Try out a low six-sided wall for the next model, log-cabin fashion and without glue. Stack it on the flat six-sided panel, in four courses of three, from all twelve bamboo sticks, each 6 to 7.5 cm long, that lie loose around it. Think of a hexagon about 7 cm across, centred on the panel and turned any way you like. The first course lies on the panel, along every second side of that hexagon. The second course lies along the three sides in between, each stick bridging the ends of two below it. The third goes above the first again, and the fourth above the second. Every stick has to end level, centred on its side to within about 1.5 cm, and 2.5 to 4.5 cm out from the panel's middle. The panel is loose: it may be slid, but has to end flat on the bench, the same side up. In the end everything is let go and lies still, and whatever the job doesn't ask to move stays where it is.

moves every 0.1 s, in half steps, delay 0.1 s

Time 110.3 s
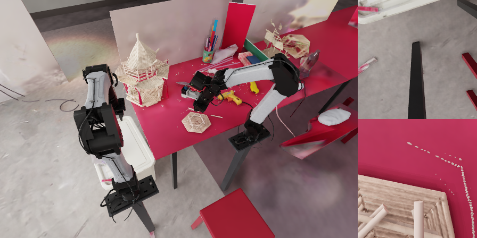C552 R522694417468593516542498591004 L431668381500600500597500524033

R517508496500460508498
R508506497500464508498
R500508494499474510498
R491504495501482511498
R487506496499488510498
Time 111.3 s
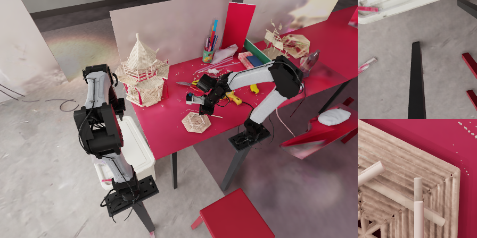C552 R526701416468594509522499597004 L431668381500600500597500524033

R493502499498500509498
R492498500498500509498
R492494500498500509498
R493494499499500507498
R493494499499500507498
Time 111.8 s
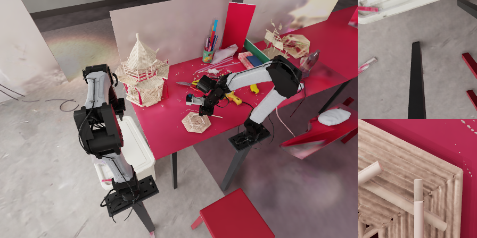C552 R526702416467594509522499597004 L431668381500600500597500524033

R493494499499500507498
R494494497497500506498
R496492499
R497494500
R497494500
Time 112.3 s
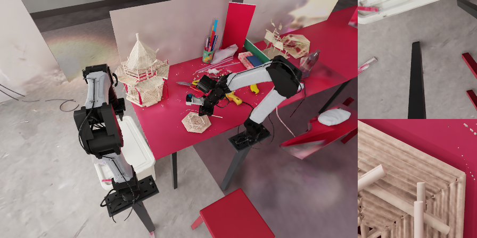C552 R525702416466594507522500597004 L431668381500600500597500524033

R497494500
R499496501
hold
hold
hold
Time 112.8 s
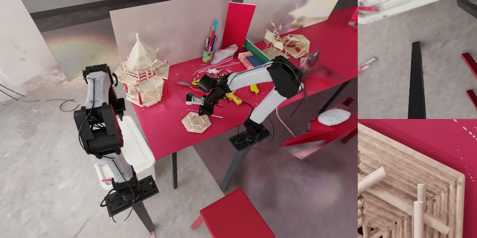C552 R525701416465593508522500598004 L431668381500600500597500524033

R500500500500500500528
R500500500500500500528
R500500500500500500519
hold
R499486501
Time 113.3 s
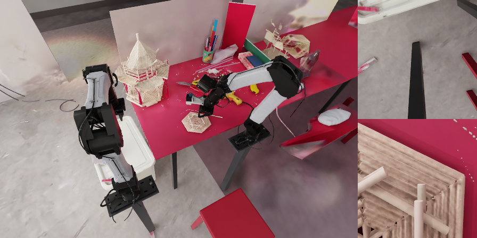C552 R525701416465593508522500598031 L431668381500600500597500524033

R499470501501500501500
R506458503500500497500
R512448505500502492500
R539460508498502482500
R567478506496504475500
R594502507496502469500
